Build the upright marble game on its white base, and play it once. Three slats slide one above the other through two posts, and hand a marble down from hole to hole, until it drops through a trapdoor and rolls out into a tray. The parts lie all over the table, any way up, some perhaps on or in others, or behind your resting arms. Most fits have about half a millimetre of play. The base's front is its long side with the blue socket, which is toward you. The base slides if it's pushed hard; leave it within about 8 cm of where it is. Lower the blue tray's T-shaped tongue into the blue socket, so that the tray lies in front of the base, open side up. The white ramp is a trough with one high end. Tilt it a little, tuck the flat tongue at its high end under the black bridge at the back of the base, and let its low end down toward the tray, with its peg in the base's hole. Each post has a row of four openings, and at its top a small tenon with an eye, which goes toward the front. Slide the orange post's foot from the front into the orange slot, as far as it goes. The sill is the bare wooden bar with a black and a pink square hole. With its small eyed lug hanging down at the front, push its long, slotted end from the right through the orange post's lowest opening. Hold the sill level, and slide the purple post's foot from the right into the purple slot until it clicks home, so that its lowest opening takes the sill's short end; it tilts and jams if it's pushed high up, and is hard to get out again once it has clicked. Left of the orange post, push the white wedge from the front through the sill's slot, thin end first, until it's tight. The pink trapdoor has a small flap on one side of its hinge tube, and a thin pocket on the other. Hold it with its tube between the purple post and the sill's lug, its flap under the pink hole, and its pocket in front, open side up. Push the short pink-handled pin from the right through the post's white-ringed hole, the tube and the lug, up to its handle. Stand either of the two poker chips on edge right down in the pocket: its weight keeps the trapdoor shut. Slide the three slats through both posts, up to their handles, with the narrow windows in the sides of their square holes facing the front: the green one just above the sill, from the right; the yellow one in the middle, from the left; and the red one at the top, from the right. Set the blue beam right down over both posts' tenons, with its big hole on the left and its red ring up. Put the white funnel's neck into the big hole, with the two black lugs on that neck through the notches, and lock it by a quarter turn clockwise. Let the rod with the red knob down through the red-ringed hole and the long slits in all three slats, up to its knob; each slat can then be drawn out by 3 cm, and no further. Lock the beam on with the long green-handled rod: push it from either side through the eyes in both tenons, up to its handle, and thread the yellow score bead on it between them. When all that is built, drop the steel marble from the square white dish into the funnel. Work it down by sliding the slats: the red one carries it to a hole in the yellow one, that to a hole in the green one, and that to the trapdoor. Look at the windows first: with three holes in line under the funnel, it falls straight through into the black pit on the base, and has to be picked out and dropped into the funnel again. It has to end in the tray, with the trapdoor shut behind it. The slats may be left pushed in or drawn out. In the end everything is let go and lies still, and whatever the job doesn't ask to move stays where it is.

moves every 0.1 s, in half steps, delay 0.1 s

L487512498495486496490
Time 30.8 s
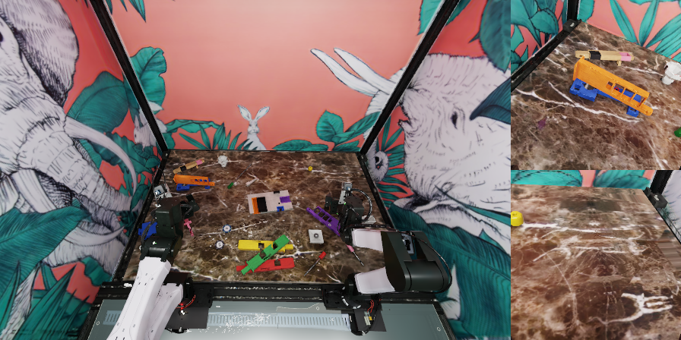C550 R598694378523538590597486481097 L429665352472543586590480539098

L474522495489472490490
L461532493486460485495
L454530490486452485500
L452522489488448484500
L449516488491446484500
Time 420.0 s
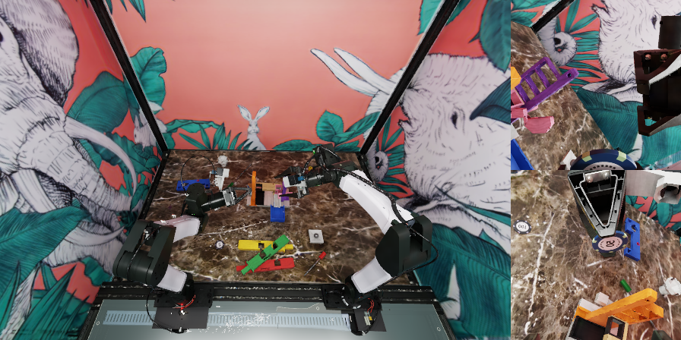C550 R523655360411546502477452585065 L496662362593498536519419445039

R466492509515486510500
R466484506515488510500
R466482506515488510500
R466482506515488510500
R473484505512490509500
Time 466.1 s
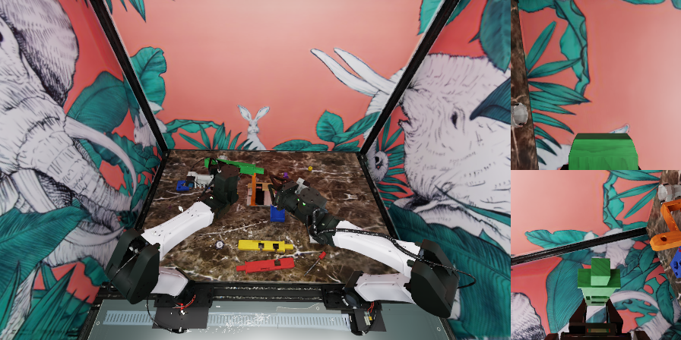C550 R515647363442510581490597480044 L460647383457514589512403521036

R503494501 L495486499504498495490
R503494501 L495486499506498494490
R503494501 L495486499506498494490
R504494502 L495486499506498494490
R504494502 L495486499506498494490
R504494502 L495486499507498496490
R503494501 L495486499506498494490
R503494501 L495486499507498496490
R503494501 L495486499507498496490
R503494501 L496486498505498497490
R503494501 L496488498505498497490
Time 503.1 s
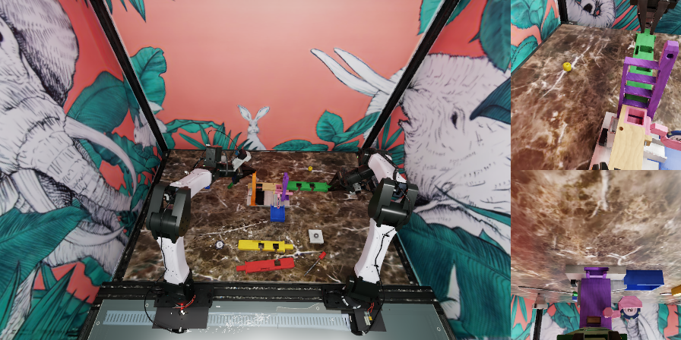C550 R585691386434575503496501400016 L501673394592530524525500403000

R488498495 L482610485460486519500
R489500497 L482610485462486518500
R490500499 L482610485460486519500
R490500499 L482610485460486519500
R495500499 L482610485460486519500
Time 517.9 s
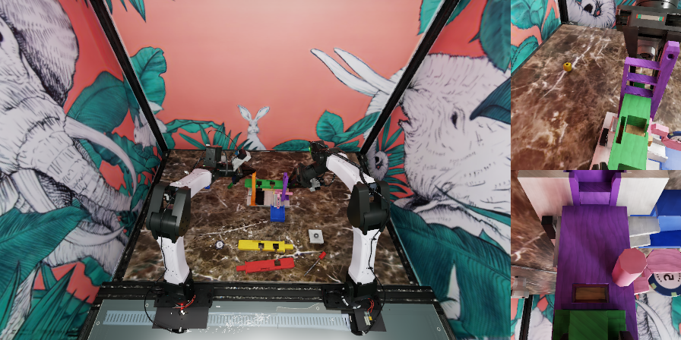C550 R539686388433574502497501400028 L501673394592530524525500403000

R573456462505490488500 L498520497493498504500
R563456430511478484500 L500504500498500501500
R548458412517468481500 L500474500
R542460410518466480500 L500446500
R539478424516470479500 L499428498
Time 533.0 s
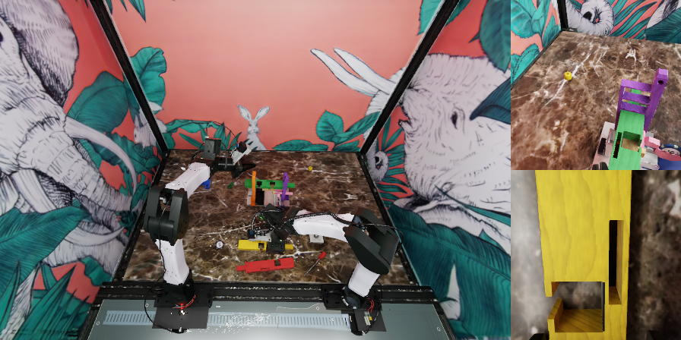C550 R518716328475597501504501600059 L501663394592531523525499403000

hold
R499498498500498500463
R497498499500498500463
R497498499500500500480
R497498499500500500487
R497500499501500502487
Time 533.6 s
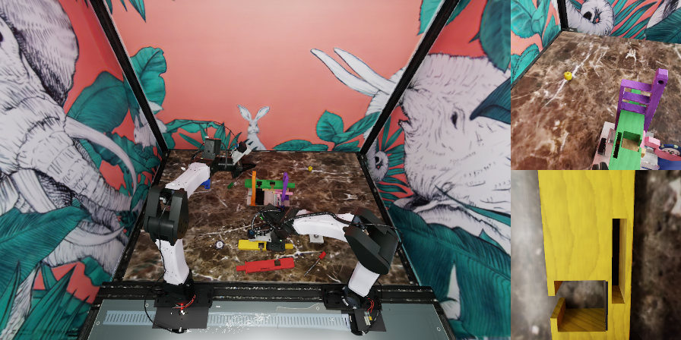C550 R518716328475597500504501600036 L501663394592531523525499403000

R497500499503498501487
hold
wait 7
L504484475497490502540
L506468450494480506540
L508452435494472506527
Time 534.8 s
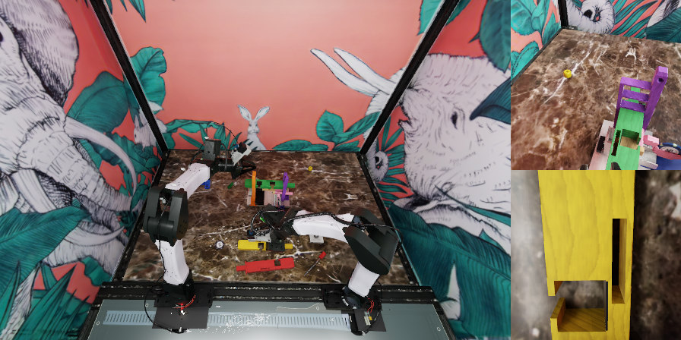C550 R517716328475597501504500600036 L501665392591533524526496404026

L510426434500468507500
L506426439500464507500
L501444446495462508500
R502470499 L494464450490460506500
R502440499 L489476453487460505500
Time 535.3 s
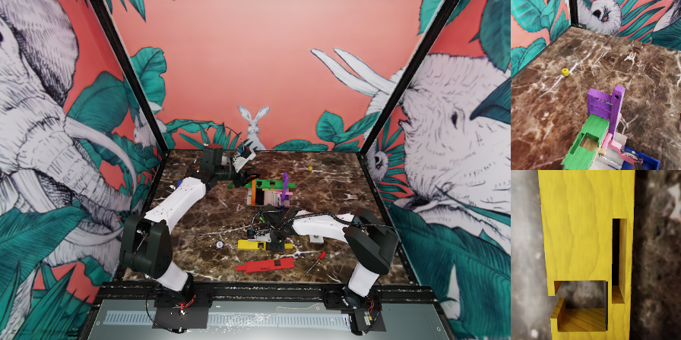C550 R517716328475597501504500600036 L504651375584537539543497410041

R502410499 L483482452486458504500
R495410503 L484486465490466503500
R490416515499508514490 L476488459491462501500
R492434521494516522490 L466490450492456498500
R493448520493518523490 L468496454491460496500
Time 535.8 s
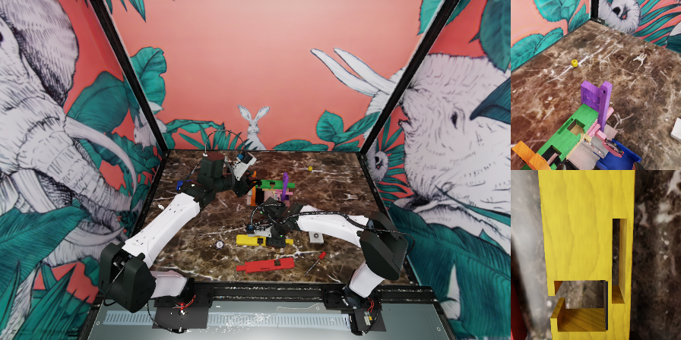C550 R516704328472596502504499600036 L502648365576541551558494418041

R483438531491522533490 L458490453495458491500
R474430534491524540490 L449496456496452489500
R472436531493520536490 L456508465495458491500
R467430535496522540490 L449504465497458488500
R466426536496524544490 L440506465498454485500
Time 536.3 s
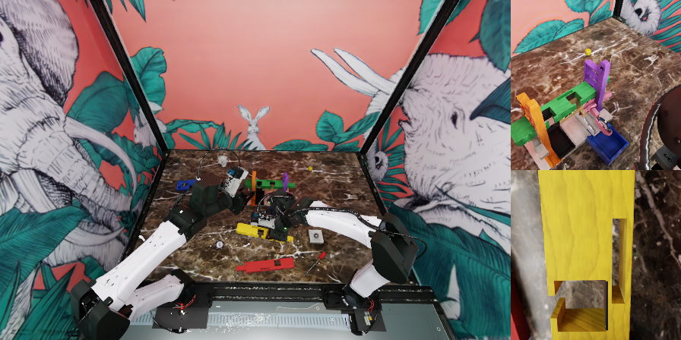C550 R516697333459591503516504599036 L496648352566539564572489432041

R469432534496520540490 L446510471499460487500
R468426537496522544490 L443504466501456486500
R468428537494524545490 L439506466500452484500
R473436532496520540490 L445512470497458488500
R471428538495522542490 L455506491499466491500
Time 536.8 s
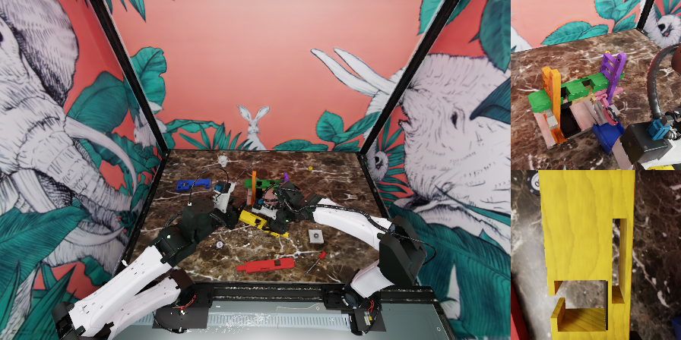C550 R512689339443582507528511595036 L489650341556534575583482447041

R469420542495524547490 L468502509500474496500
R468410549495528554490 L481508516498482501500
R466404553497530558490 L488506512498488501500
R465398555496530560490 L493504509500492500500
R463394556496530560490 L493502509500494500500
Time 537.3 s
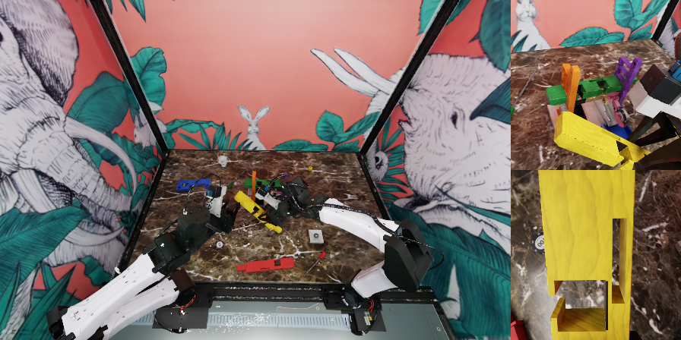C550 R508680345428567515540523589036 L484649340549533581587479455041

R466390557499532561490 L494500506500494500500
R469386558499532561490 L494500506
R472384558501532562490 L496500505
R474380562501532562490 L495498508
R475380564501534562490 L497498506
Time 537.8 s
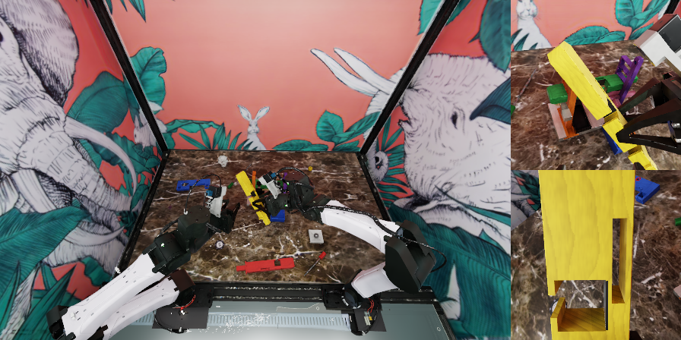C550 R502668354416546528548540578036 L484650340549533581587480456041

R478380566503536561490 L497498506
R485406553504528546490 L497498506
R488418551502526543490 L497498506
R487428545503524540490 L497498506
R486428543503522540490 L497498506
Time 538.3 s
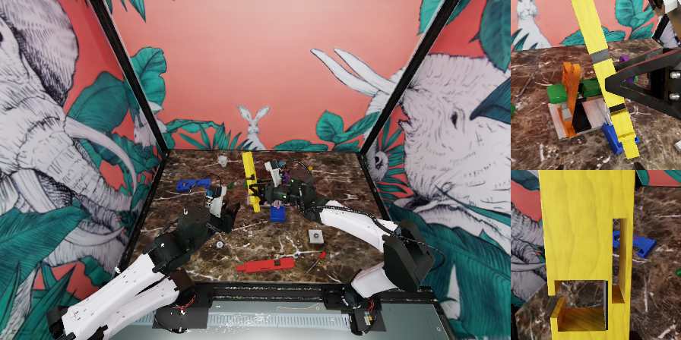C550 R499655362413524542549554568036 L484650340549533581587479456041

R489436532505518532490 L495498508502494499500
R492436530506516529490 L495498508502494499500
R493436527507514528490 L495498508502494499500
R491438528509514527490 L495498508502494499500
R493438527508512525490 L495498508502494499500
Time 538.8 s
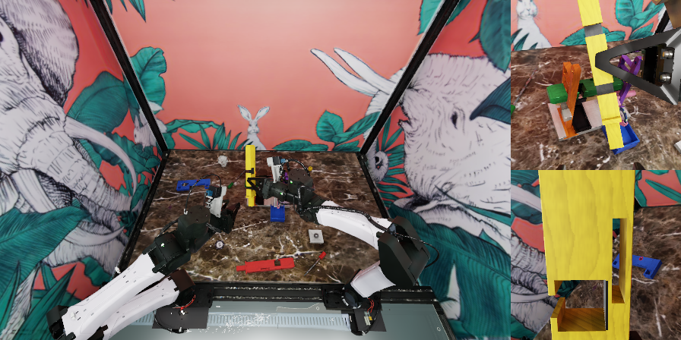C550 R497651366415515550547562562036 L484650340549533581587479456041

R492436526510512524490 L497498506
R494432525510512524490 L499498505
R492428526511512526490 L499496503
R493430523511510523490 L501496502
R495434519512508521490 L501496502
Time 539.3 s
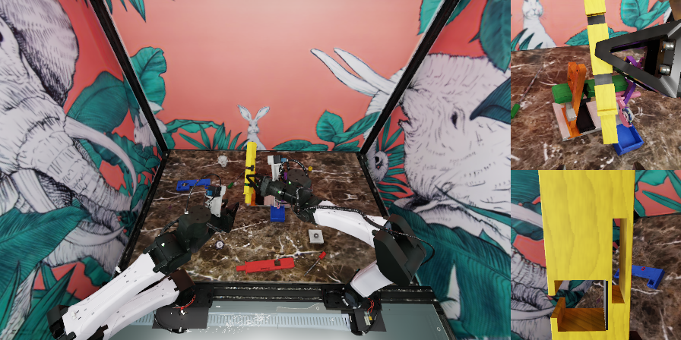C550 R496649368417511554547566559036 L483650341547533582588480458041

R497440515513506518490 L501496502
R496442514514504515490 L503494501
R495446512513504513490 L503494501
R497448511513504513490 L503494501
R497448511513504513490 L503494501
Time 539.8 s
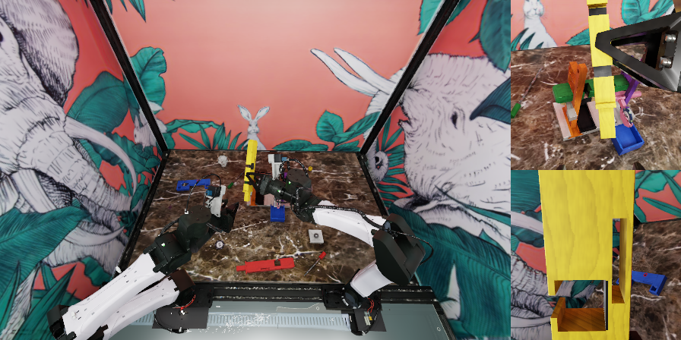C550 R496648369417509555546567558036 L483650341546534582589480458041

R497448511513504513490 L503494501
R497448511513504513490 L503494501
R497448511513504513490 L503494501
R497448511513502513490 L503496501
R497448511513502513490
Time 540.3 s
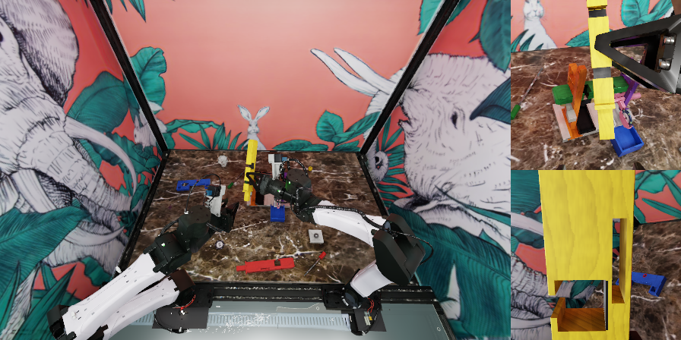C550 R496648369418509556546567558036 L483650341546533582589480458041

R496448509513502513490
R496448509512502512490
R496450509512502512490
R496448509512502512490
R496450509512502512490
R496450509512502512490
R496450509512502512490
R496450509512502512490
R496450509512502512490
R496454509510502513490
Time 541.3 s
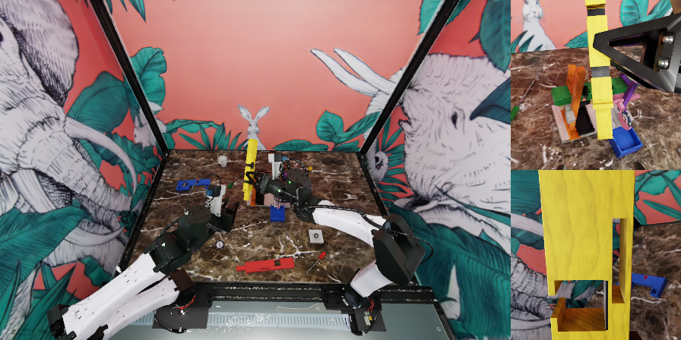C550 R495646370417507556546567559036 L484650341547532582588479458041

R500470507508502509490
R500486504503502505490
R500498504
hold
hold
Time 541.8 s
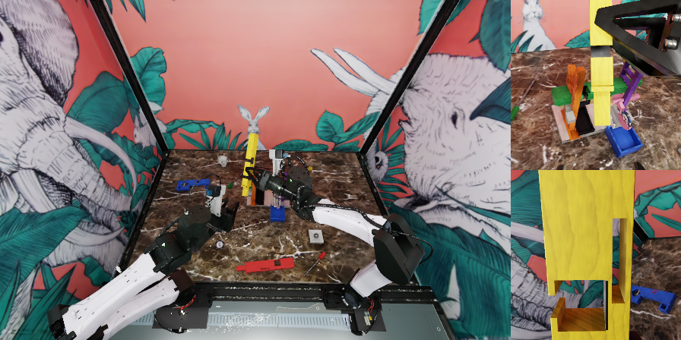C550 R495642370418502557543567561036 L484650341547532582588479458041

hold
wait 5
L512506521
L524514541
L535520556
L535516556
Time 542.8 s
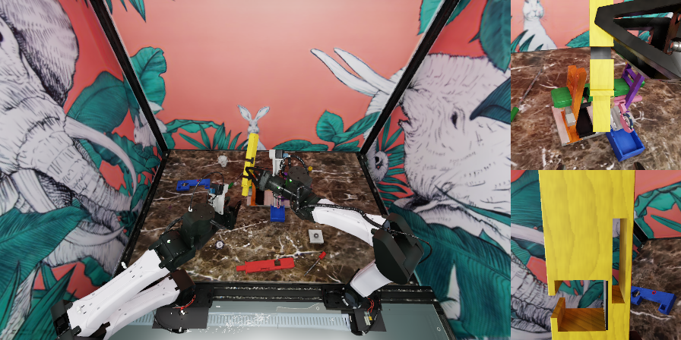C550 R495642371418501557543567561036 L485652345545534583589480460041

L530500540507504496500
L526490533509504495500
L522484529510504494500
L517488529507504496500
L512488521505504497500
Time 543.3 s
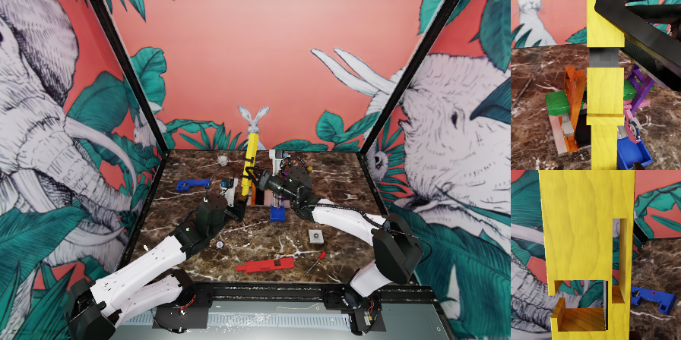C550 R495642371418501557543567561036 L491657353544536582590480461041

L512486516505504497500
L511484515505506497500
L513488518506504499500
L511488519506504499500
L513486518506504499500
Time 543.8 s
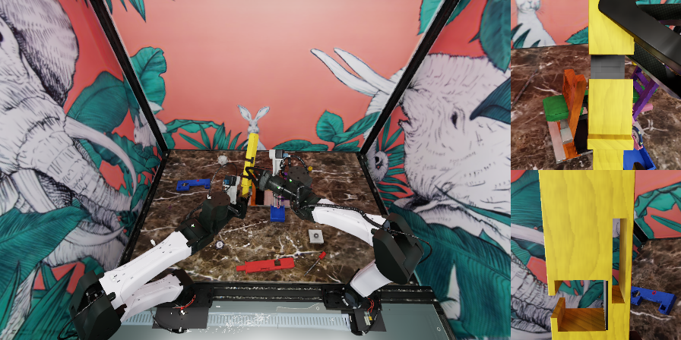C550 R495642371418501557543567561036 L492659356544536582590480461041

L511484515506504499500
L509482511506504499500
L505478509505504497500
L503478505505504497500
L503478505505504497500
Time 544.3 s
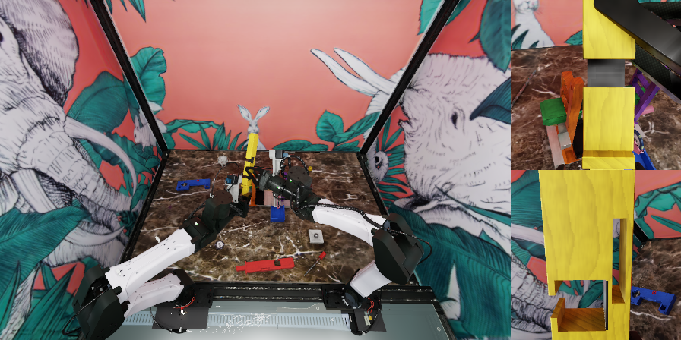C550 R495642371418501557543567561036 L493659358544536582590480461041

L505478504506504499500
L505480504506504499500
L502480503504504500500
L502482503
L502482503
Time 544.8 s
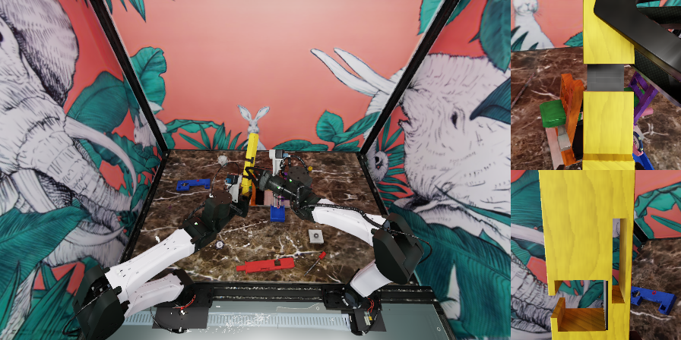C550 R495642371418501557543567561036 L494659358545535582589479460041

L504482502
L502482503
L502482503
L502482503
L502482503
L502482503
L504482502
L503486501
L502494499
hold
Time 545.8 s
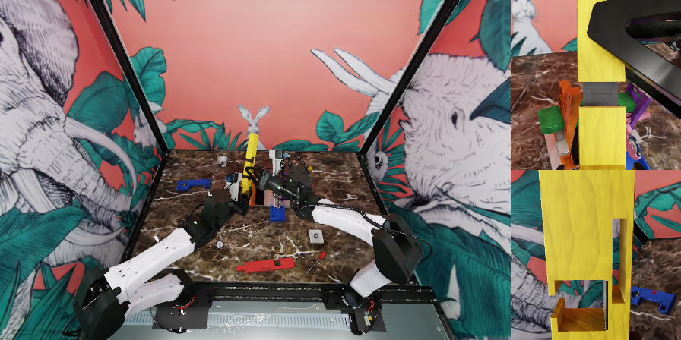C550 R495642371418501557543567561036 L494657358546533582589480459041

hold
L500498500500500500465
L500500500500500500465
L500500500500500500483
L502498499500502500491
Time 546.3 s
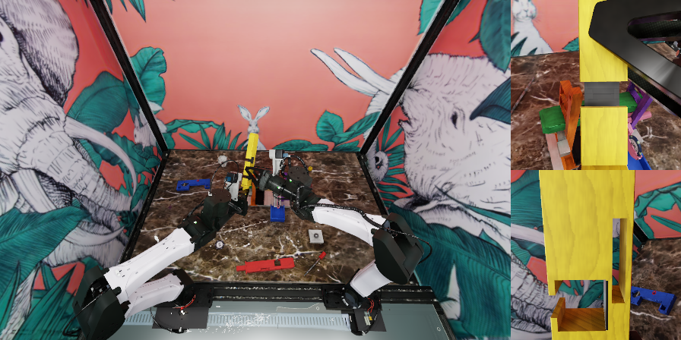C550 R495642371418501557543567561036 L494657359545534583589480459016

L502498499500502500491
L502498499500502500491
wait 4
R499500498500500500516
R499500498500500500516
R499500498500500500512
L498496501
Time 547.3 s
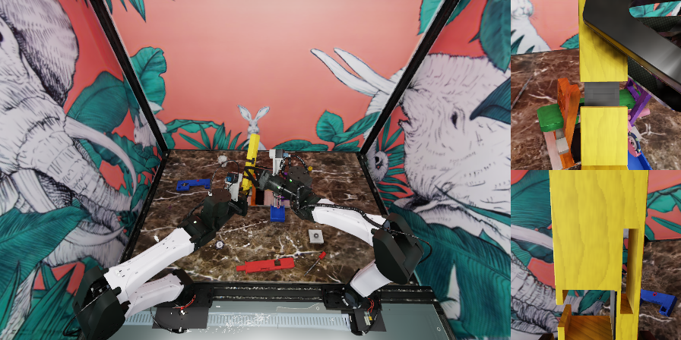C550 R495641371418500557543567561050 L494658358547535581588480458016

R499506498 L499494503
R499506498 L499494503
R499506498 L499492503
R499506498 L498494504
R499506498 L498494504
R500506500 L499494503
R499506498 L499492503
R499506498 L499494503
R499506498 L498494504
R499506498 L498494504
R500506500 L499492503
R500506500 L498494504
R500506500 L499492503
R500506500 L499494503
R500506500 L499494503
R500506500 L498492504
R499506498 L498494504
R500506500 L499492503
R500504500 L499492503
R500506500 L499492503
R500506500 L499494503
R500506500 L499492503
R500506500 L498494504
R500506500 L499494503
R500506500 L499494503
R502504499 L499494503
R500506500 L499494503
R521506485 L499494503
R541506471 L499494503
R559504458 L499494503
R568490453 L499494503
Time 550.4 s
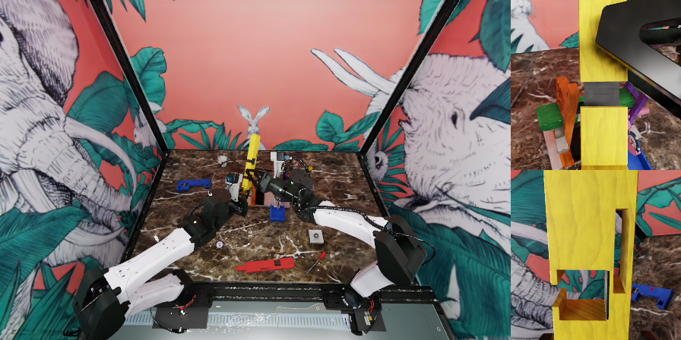C550 R497643368418502557544567560050 L494658358547535581588480458016

R567480484511492491500 L476498519511500510490
R563488516517484478500 L452502537520502523490
R557510538521476465500 L437508546527504535490
R548522539525468460500 L438520541529510541490
R540536532526464457460 L451530531527516547490
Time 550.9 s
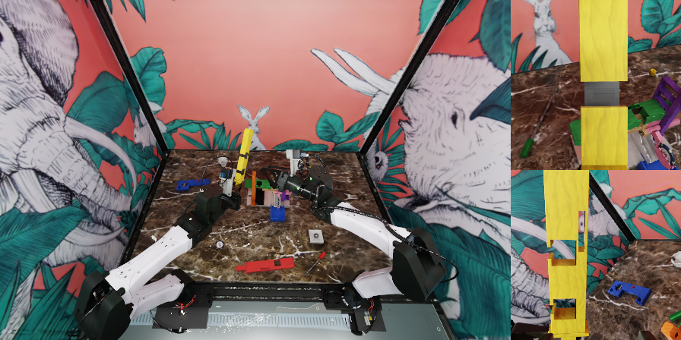C550 R511640371417504555547558566050 L485656365540531586591493460016

R539550526525460455460 L456532528528518548490
R540556525525460455469 L458532527528518548490
R543554526526460457489 L458532527528518548490
R543554526527460459500 L458530527530518547490
R545558525527460459500 L460526526530520547490
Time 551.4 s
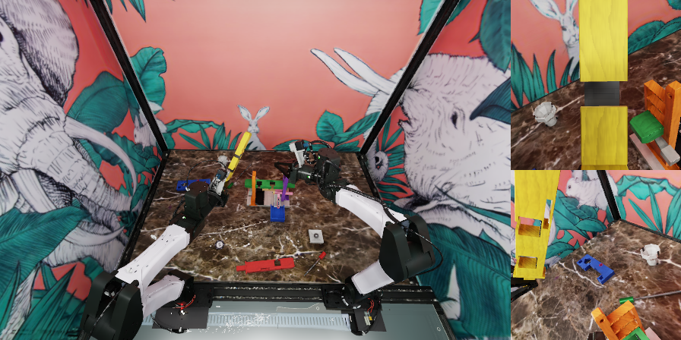C550 R521648381412520542547534581000 L472661373535528590587526458016

R548564523527460459500 L461526525532520546490
R550568522524462458500 L463522524532520546490
R535554505515470470500 L482516513524518532490
R530562499513472474500 L486514508522518529490
R530570499512472477500 L484512509521516527490
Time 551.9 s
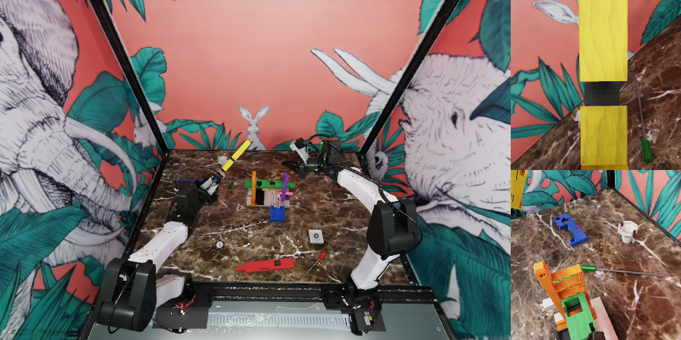C550 R530658390412536532538509592000 L462665379533523592574554460016

R533572509511474480500 L478520510519514528490
R528552504505482485500 L469530514521512532490
R516526491501486495500 L467532515524514537490
R505502485500490500500 L460532519526516540490
R503492489499492503500 L460528519528516544490
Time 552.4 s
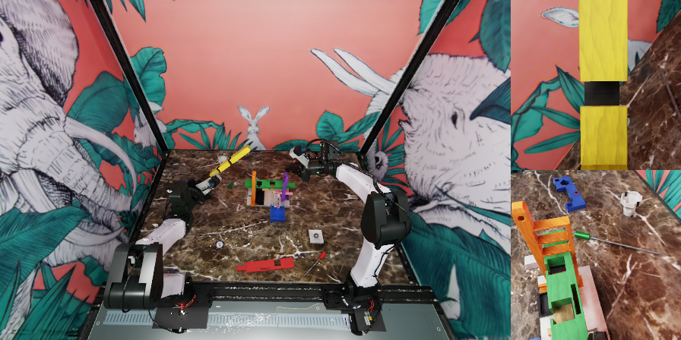C550 R535669392415545526529500596000 L454668384533517593560572466016

R501492490498494504500 L462522518531518545490
R501492490498494504500 L466520518534518545490
R501494490496496505500 L466518518534518545490
R501494490496496505500 L466514518534518545490
R501494490496496505500 L466508520536518546490
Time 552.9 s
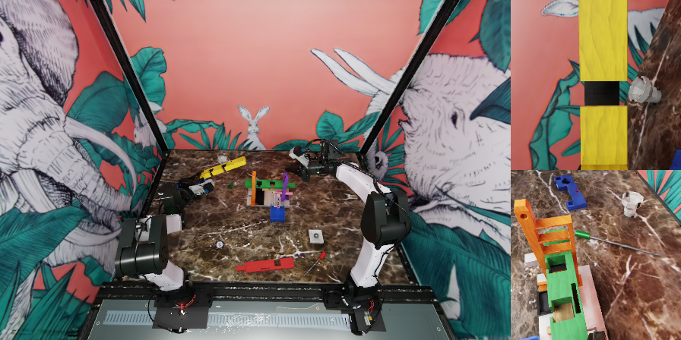C550 R535669392415545526528498596000 L442676390533511594536590476016

R501494490496496505500 L467504519535518544490
R504494491496496505500 L483502510526516533490
R504494491496496505500 L497504499519514524490
R501494490496496505500 L506506494513514518490
R501494490494496506500 L502516496509512516490
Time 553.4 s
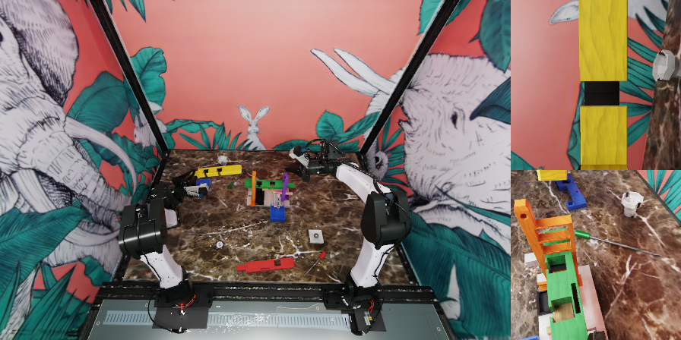C550 R535669392415545526528498596000 L435676394537502593513599492016

R501494490494496506500 L496524498505508513490
R501494490494496506500 L496528498504506511490
R501494490494496506500 L496528498504506511490
R501494490494496506500 L502528496502506508490
R501494490496496505500 L509528495500506504490
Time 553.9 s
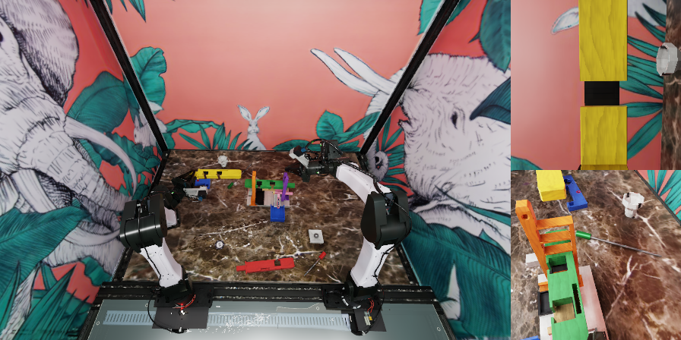C550 R535669392414545525527498596000 L434678395539500592502600500016

R499494491496496505500 L515528494498506501490
R500496493495498503500 L519530493495504499490
R500496493495498503500 L517530493494504497490
R502496492495498503500 L518532492491504496490
R502496492 L518538492491504496490
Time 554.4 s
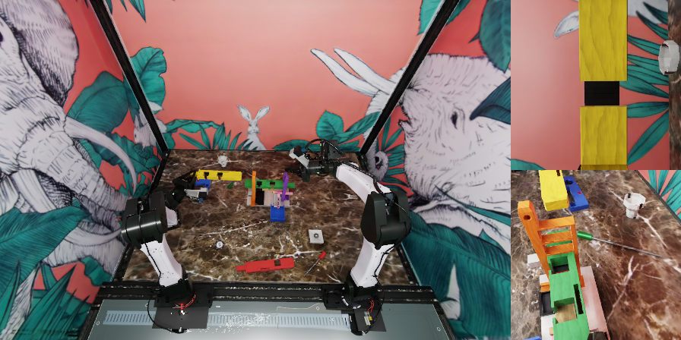C550 R535669392414545525527499596000 L435679395540497592498600504016

R500494493 L517540490488502495490
R500494493 L516538491487502494490
R501494495 L510534489487502494490
R503494494 L508534490487500494490
R501494495 L506534490487500494490
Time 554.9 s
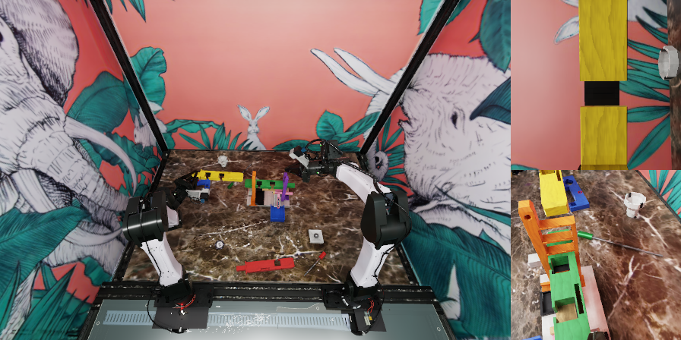C550 R535669392414545525527499596000 L436679395541496591497600505016

R501494495 L506534490487500494490
R501494495 L506534490486500492490
R501494495 L506536490486500492490
R501494495 L507536491486500492490
R501494495 L507536491486500492490
R501494495 L506538490486500492490
R502496496 L506536490486500492490
